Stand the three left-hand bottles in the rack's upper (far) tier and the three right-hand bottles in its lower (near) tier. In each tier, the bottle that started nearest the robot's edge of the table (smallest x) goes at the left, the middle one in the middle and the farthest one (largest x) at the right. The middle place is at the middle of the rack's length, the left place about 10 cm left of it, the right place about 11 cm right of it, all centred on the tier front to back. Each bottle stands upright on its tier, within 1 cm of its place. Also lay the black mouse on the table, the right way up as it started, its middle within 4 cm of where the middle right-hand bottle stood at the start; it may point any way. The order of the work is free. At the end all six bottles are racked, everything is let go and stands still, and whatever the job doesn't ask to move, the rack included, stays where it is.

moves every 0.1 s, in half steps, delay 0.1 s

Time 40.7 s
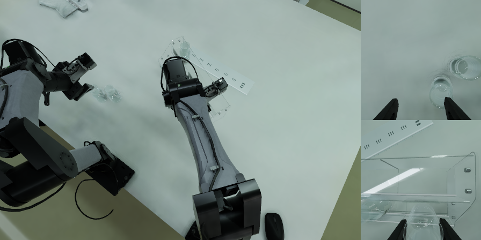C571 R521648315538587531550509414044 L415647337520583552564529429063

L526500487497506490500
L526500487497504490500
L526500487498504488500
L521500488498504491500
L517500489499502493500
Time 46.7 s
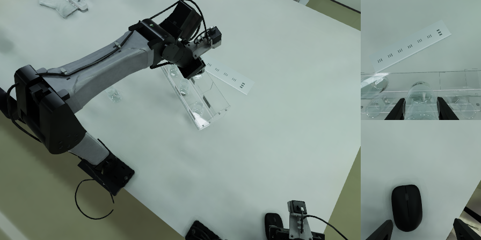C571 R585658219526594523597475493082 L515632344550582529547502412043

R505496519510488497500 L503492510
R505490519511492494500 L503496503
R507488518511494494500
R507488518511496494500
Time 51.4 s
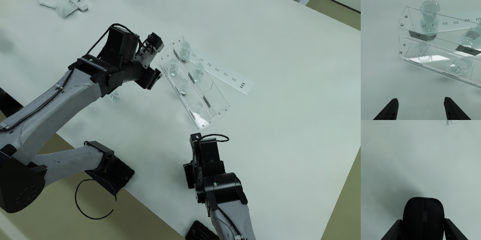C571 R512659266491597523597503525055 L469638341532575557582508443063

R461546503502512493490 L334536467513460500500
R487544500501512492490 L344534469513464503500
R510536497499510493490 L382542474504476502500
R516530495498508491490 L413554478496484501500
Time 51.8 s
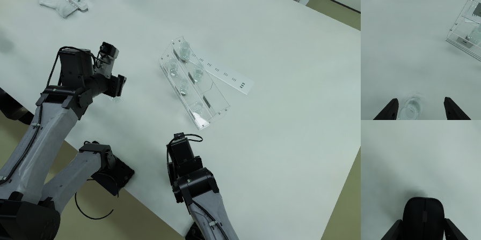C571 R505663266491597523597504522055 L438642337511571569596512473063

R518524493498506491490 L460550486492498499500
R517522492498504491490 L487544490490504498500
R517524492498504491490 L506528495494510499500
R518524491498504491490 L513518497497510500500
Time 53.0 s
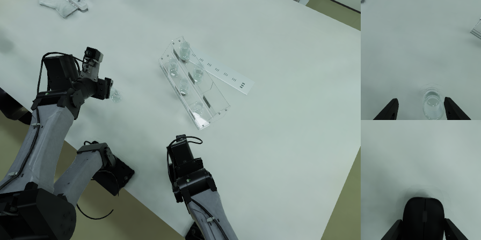C571 R507666265495597523598500520055 L432646337508573568597511477063

L508510494
L505506496
hold
hold
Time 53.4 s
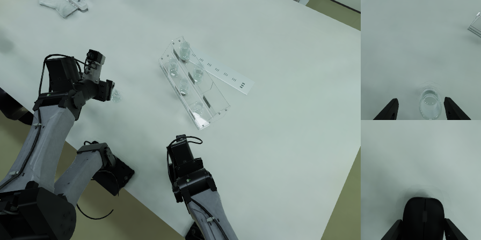C571 R507666265495597523598500520055 L433648336509574566596511475063

L501496502
L501496502
hold
hold
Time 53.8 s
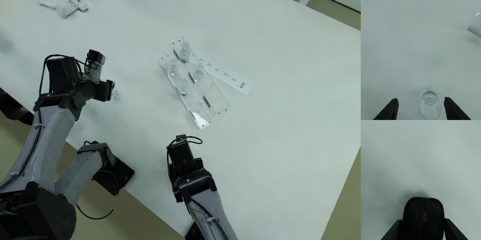C571 R507666265495597523598500520055 L433648336509574567596511475063

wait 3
R500510497 L504514499492502499500
R500522497497500500490 L510528497486504498500
R500536497 L514562492472504497500
R499546498 L512588486461504496500
R498536501 L505594481458502495500
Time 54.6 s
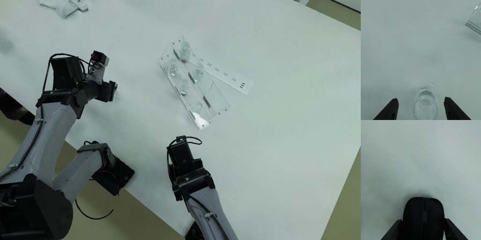C571 R508669264496598521598500520055 L435652336511578561596508472063

R497524505 L502586478461500496500
R497524500501500502528 L501556482475500497500
R497524497498500501528 L500536487483500498500
R499520496498500501519 L501520492490500500468
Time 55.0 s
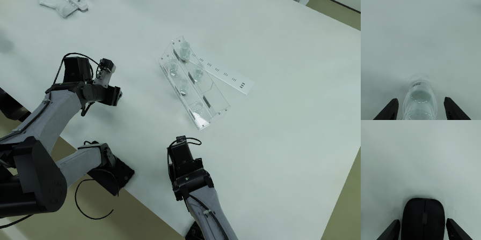C571 R508671265496597522598499520072 L435663333513587547596501471063

R498506501 L499516493492500499468
R496502501 L499514493492500499483
R497502497 L498514491492500499488
L498514491492500499488
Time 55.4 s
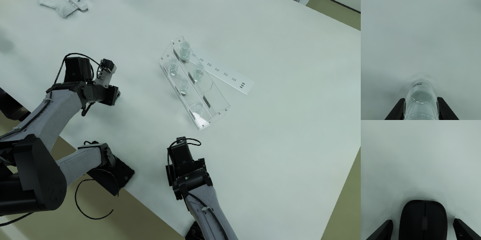C571 R508673265496598522598499520081 L435664333514588546596501470043

L498514491492500499488
R495474507505498503500 L502514490492500499490
R491448518509498505500 L507514489492502499490
R493422516509500505500 L509492485491500502490
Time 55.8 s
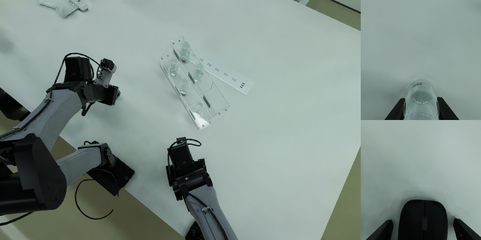C571 R508672265496597523598500520081 L435664334514587547595501470043

R494400515508500504500 L511472481491498502490
R508416475496498498500 L548440474494504502490
R524444434481498492500 L580410472500510503490
R538454400477500490500 L619382476510520500490
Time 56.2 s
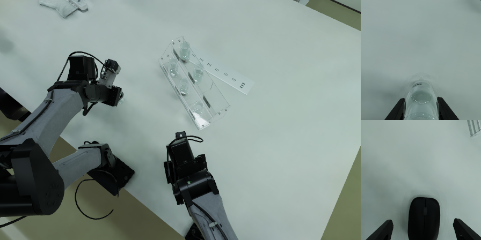C571 R507661266494596527598500520081 L444659331518588544592500461043

R543446391481500492500 L634376475512522498490
R539440405490500498500 L644390471506522498490
R533448414493500498500 L645402473503522500490
R524472437492500496500 L646404477504522499490
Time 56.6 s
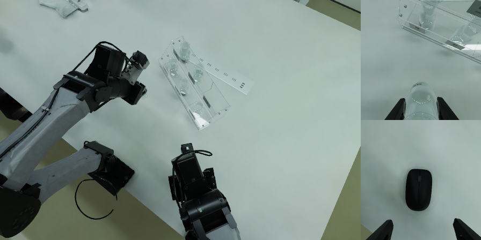C571 R511652256494596527598500520081 L469642328531584544581501441043

R516488459492498496500 L647404482507522497490
R510496474493500498500 L658408489514522489490
R508498481493498498500 L668412495520524484490
R505496483 L664440493516526485490
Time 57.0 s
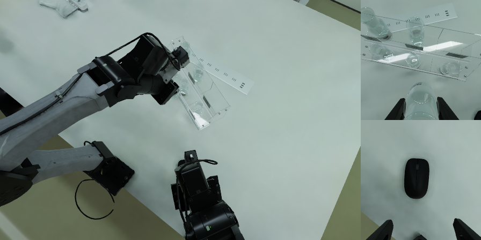C571 R513650252495596526598500519081 L501629321545581536562500422043

R505496483 L661454493515530483490
R503496485 L631474503512522486490
R504496486 L607486509510516490490
R504496489 L573492518508508494490
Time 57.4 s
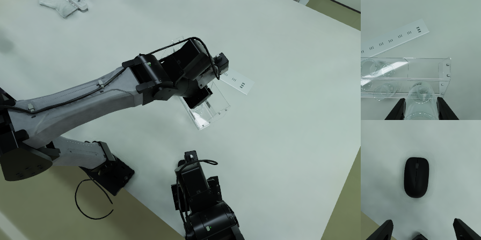C571 R513650251495597525598500519081 L520629319551580530551500414043

R502496493 L553494521506502495490
R500496497 L529490523506498495490
R497496500 L514488524506496495490
R497496503 L512478521507496492490
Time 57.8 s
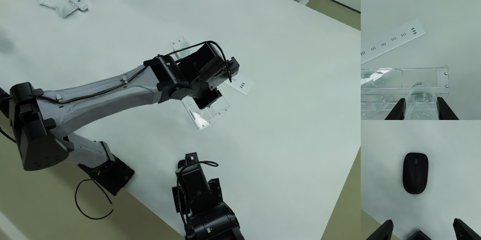C571 R514650249496597523598500519081 L526634320550582528548500412043

R498496504 L511476520507498492490
R498496504 L514478517507498492490
R498496504 L513478516505498493490
R495496504 L513478516505498493490
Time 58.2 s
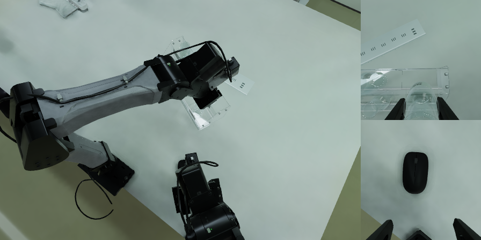C571 R514650249496597523598500520081 L526634320550582528548500412043

R498496504 L513478516505498493490
R498496504 L511478514505498493490
R498496504 L508482514506498495490
R498496504 L503490510
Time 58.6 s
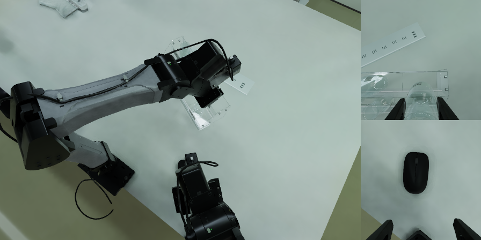C571 R514650249496597523598500520081 L527632321552580529548500412043

L501496507
L498498504
L498500504
hold
L501502504
L504502505
L504504505
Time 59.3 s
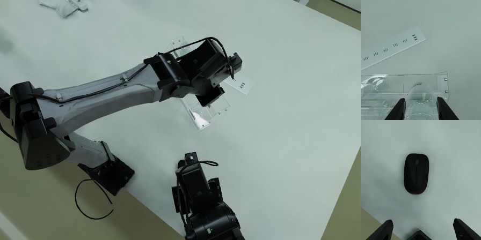C571 R514649250495597523598500520081 L528631321553579530548501412043

L503504503
hold
hold
hold
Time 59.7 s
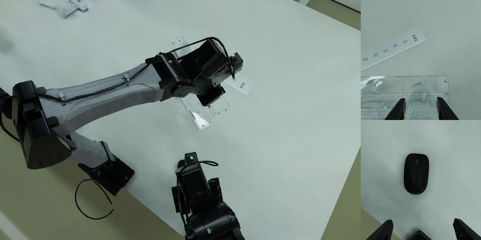C571 R514649250495597523598500520081 L529631322553579530548501413043

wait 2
L498504501
L501510502498500501490
L501514502498500504490
L501526502495500507490
L503530503496500508490
L504538505495500509490
L505544503493500511490
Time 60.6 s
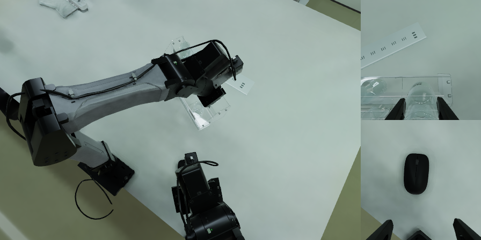C571 R514649250495597523598500520081 L529637322550582528548501412043

L505548503492500512490
L505550503492500512490
L503546503493500511490
L501542502493500511490
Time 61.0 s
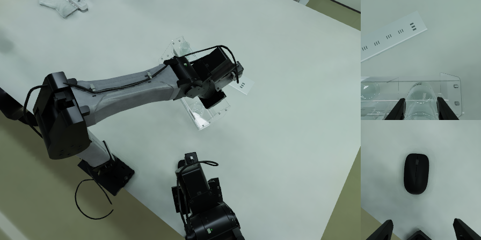C571 R514649250495597523598500520081 L530645323544586525548500412043

L500528500495500507490
L500518500497500505490
L496512498497500505520
L495512497497500505520
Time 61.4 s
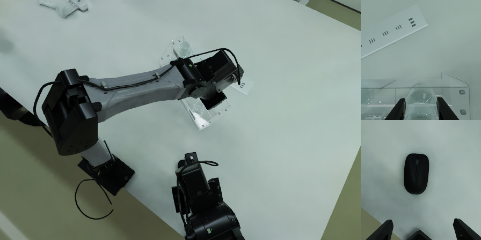C571 R514649250495597523598500520081 L531647323543587524548500412045

L492512496497500505515
L491510495
L491510495
L491510495
L491484495500500497500
L489458493504500492500
L487426493509500485500
L485392491512500477500
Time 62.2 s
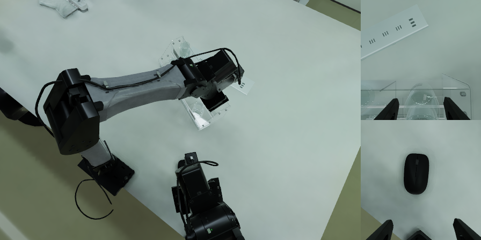C571 R514649250495597523598500520081 L531646324544587525548500413062

L468396479510500484500
L451418470503500495500
L426448457493500511500
L409464445485500523500
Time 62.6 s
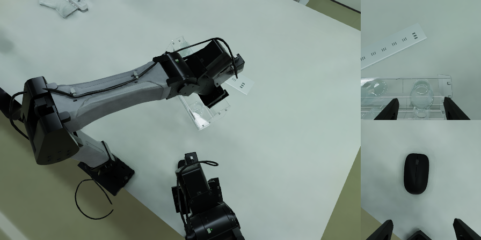C571 R514649250495597523598500520081 L528633322549582528549501413062

L410460446486500521500
L419452450490500516500
L443458464495500509500
L464470478
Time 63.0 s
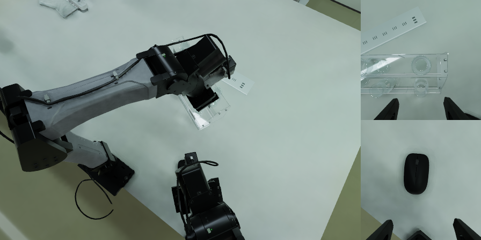C571 R514649250495597523598500520081 L519629317542587524549500413062

L479482486
L483488488
L484490490
L485490491
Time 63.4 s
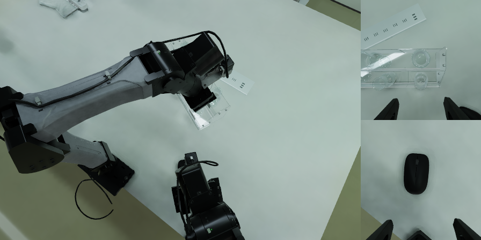C571 R514649250495597523598500520081 L517627316541588523549500413062

L485488491
L487488490
L488488492
L492486493
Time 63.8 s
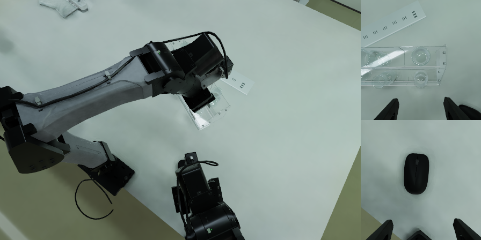C571 R514649250495597523598500520081 L516628315540589522549500413062

L495486497
L499492498
hold
hold
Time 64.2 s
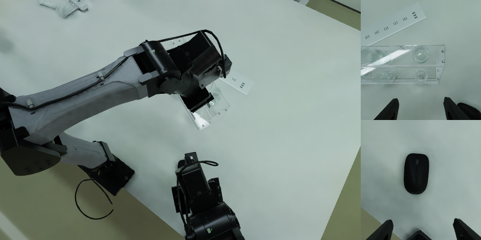C571 R514649250495597523598500520081 L515626314541588523549500413062

hold
hold
hold
hold
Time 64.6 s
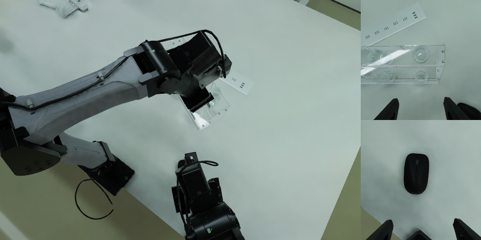C571 R514649250495597523598500520081 L515626314541588523549500413062

hold
hold
hold
hold
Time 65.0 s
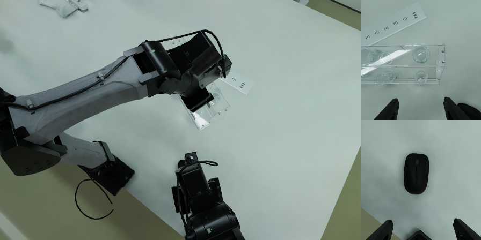C571 R514649250495597523598500520081 L515626314541588523549500413062

hold
hold
hold
hold
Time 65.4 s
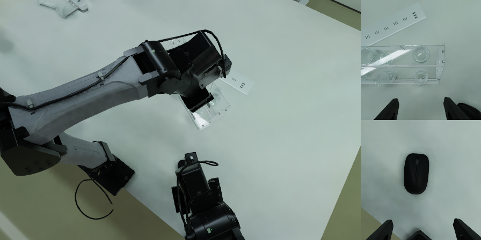C571 R514649250495597523598500520081 L515626314541588523549500413062

done
